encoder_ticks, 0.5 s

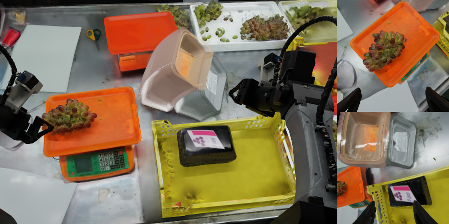R joints -14 94 89 -50 -25 10, 421 -241 310, 59 29 -75, -13 -89 -44, 55. L joints 26 98 92 -68 30 54, 368 295 282, 44 -35 -83, -55 -83 6, 93. Camera 7 -1 878, 54 -6 -84, -4 -100 5
1891,3120,3058,1475,1765,2165,55,2346,3161,3094,1278,2394,2661,93

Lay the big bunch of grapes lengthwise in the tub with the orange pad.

1889,3246,3055,1701,1664,2332,41,2374,3350,3243,1218,2510,2909,93
